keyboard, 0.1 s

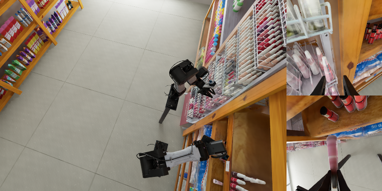R 388 887 67, 50 82 27, -39 49 -78, 11. L 495 911 391, 72 21 -66, -68 8 -73, 31. Camera 1019, 0 92 39, 100 0 0

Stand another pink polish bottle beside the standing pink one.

R> d8 r16 w22 i6 e1 j4 x11 L> a5 r18 s13 i4 e2 l2 z3
